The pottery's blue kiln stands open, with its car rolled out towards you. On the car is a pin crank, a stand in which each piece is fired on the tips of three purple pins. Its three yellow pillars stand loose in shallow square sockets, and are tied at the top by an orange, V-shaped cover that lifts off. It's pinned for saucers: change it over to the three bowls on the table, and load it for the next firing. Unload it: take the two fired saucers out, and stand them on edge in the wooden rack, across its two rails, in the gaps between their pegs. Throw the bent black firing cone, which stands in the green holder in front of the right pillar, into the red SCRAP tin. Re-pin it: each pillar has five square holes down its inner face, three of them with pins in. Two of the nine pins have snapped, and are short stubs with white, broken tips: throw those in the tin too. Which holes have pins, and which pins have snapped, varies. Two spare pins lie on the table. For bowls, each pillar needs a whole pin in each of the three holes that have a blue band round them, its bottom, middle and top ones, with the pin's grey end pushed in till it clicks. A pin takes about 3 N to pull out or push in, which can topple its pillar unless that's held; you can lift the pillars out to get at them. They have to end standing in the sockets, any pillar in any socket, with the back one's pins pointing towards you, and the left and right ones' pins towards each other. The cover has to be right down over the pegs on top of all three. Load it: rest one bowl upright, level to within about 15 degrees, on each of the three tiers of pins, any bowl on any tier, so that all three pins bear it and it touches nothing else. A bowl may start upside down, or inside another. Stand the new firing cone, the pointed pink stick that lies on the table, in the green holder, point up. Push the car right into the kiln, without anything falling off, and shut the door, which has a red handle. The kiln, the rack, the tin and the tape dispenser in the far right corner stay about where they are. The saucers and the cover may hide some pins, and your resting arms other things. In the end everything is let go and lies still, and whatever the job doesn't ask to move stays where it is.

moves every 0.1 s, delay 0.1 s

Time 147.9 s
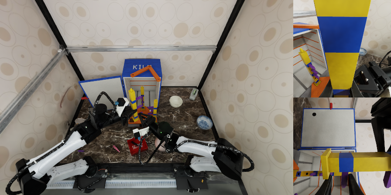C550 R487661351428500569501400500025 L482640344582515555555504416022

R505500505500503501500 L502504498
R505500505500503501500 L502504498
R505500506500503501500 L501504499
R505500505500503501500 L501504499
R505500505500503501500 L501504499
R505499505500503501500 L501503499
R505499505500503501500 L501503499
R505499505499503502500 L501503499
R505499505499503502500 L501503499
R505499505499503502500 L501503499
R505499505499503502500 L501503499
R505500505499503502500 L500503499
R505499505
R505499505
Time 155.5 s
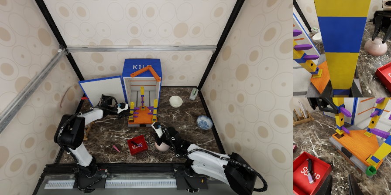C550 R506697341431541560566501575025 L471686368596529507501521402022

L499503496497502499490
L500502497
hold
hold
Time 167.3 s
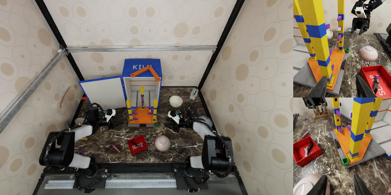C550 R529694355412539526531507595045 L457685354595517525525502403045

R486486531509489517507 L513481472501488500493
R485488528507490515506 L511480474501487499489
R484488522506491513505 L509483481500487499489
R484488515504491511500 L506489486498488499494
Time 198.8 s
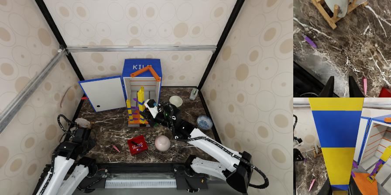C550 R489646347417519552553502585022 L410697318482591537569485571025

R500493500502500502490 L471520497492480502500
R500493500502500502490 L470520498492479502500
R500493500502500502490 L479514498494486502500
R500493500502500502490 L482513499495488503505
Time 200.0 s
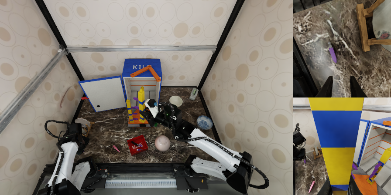C550 R489644347416516552553502585022 L394707319471595514534497594029

L486508492495490504500
L486507491495490504500
L490505492495492503500
L492504492495494503500
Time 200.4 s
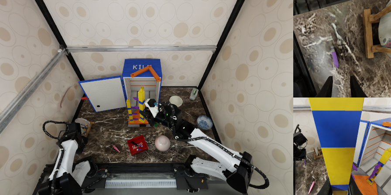C550 R489644347416516552553501585022 L391709319470595510528498596029

L494503492496495503500
L494502492496496503500
L494502492496496503500
L494502491496496503500
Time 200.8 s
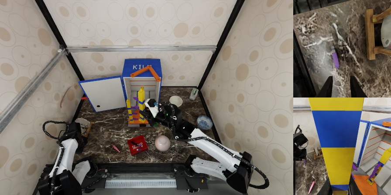C550 R489644347416516552553501585022 L391709319470595509526499596029

L494502491496496503500
L495502491496496503500
L495502491496496503500
L495502491496496503500
L495502491496497503500
L495502492496497503500
L495502491496497503500
L495502491496497503500
L495502491496497503500
L495502491496497503500
L495502491496497503500
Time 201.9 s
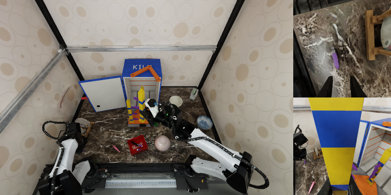C550 R489644347416516552553501585022 L391709319469595509526499597029

L496502492496497503500
L498502493497497502500
L499502495497498501500
L500502496
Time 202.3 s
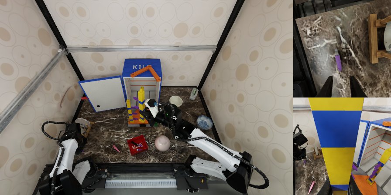C550 R489644347416516552553501585022 L389709318467594507524501597029

L501502496
L501501497
L501501497
L501502497
L500511497498493499500
L498519496498488499500
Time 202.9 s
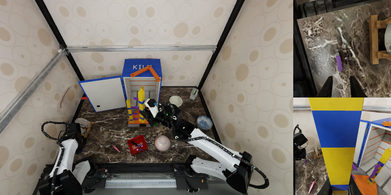C550 R489644347416516552553501585022 L389709318466594506523502597029

L498519497499488499500
L497516499501488500500
L496512503503489502500
L496512502502491502500
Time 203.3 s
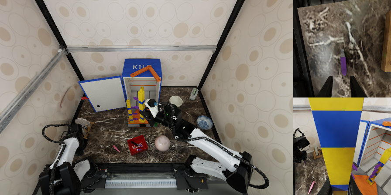C550 R489644347416516552553501585022 L389715316468595500513504599029

L497511501501493501500
L498509502501495501500
L498508502501496501500
L499509501500497501500
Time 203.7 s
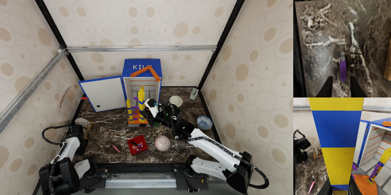C550 R489644347416516552553501585022 L388719317467594499506503600029

L499510500
L499508500
L499505500
L499502501
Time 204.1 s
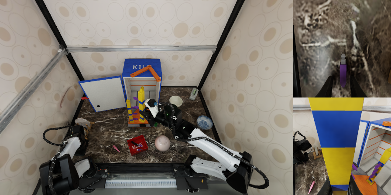C550 R489644347416516552553501585022 L388721317467594499505503600029

hold
L500501499
L501502498
L501502498
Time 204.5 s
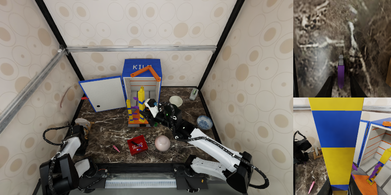C550 R489644347416516552553502585022 L388721318466594499504502600029

L501502498
L501501497
L501501497
L500501497
L500501498
L501501498
L501501498
L501501498
L501501498
L500501498
L500501497
L500501498
L501501498
L501501498
L501501498
L501501498
L501501498
L501501498
L500501498
L501503498
L501504498
L501505499
L500505501
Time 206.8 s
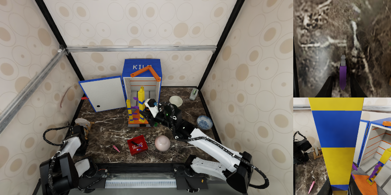C550 R489644347416516552553502585022 L388722317466594498504503600029

L500504501501500500470
L501504500500500499470
L502504499500500499488
L503504499500500498492
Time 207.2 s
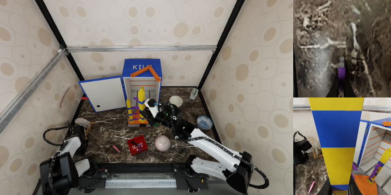C550 R489644347416516552553502585022 L387722317465594498503503600009

L503504499500500498492
L503504499500500498492
L503504499
L504504499
L503504500
L503504499
L503504499
L503504499
L503504499
L503504499
L504493500500503498492
L504481500500506498492
L506472503502510499492
L508465507503514499492
L515468510502520500491
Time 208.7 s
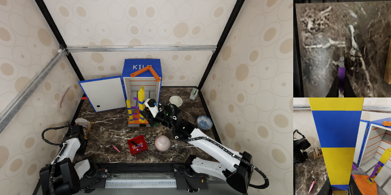C550 R489644347416516552553502585022 L388718317464593502506501600009

L521473511501524500492
L525476512501527500492
L524476513502527501492
L524475516503527501492
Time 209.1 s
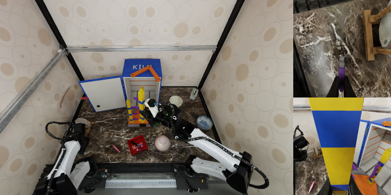C550 R489644347416516552553502585022 L393710320464592513529498596009

L524475517503527502492
L524475517504527502492
L524474517505527503491
L524474517505527503492
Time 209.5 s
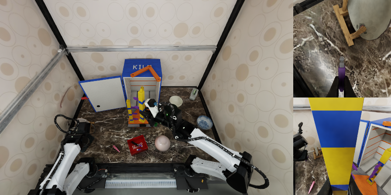C550 R489644347416516552553502585022 L401704324467591526554496584009

L523473518505527504492
L523472519506527505491
L522472519507527506491
L522471519508527507491
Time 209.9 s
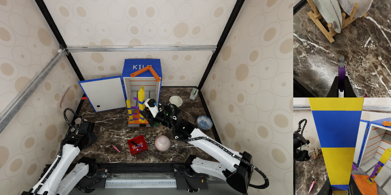C550 R489644347416516552553502585022 L409699328473589538575494566009

L521470520509526508491
L522469521511526509491
L522468522512526509492
L523467523513526508491
